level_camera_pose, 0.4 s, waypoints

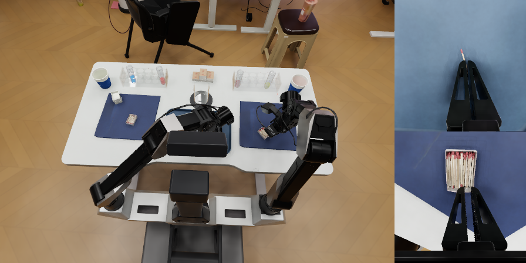R 324 864 455, -13 98 17, 81 1 58, 8. L 49 893 473, 1 90 43, 100 -4 5, 1. Camera 909, 0 88 47, 100 -1 0
R581716364487598517581501558008 L512723368501590543600496505001

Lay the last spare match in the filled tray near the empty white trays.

R585709368487597518581500558007 L510713368501591542600496505000
